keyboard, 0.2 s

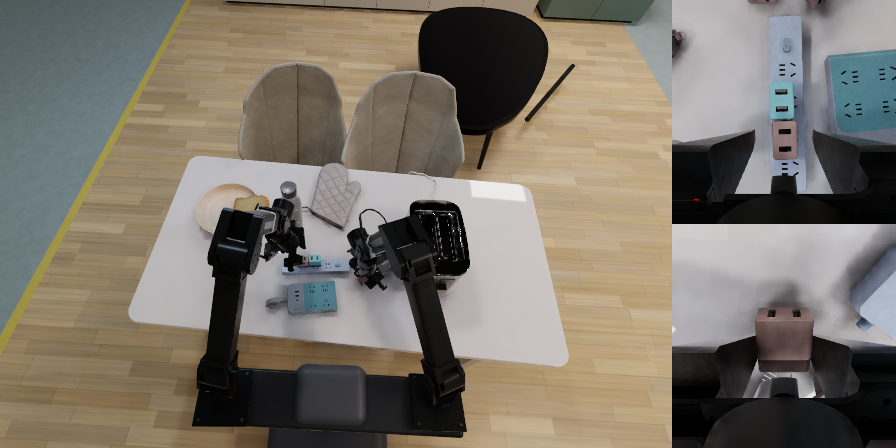R 123 1114 458, 7 100 6, -61 0 80, 40. L -84 1027 497, 38 92 1, 1 1 -100, 53. Camera 1131, 2 86 51, 100 -2 0

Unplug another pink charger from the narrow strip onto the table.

R> x40
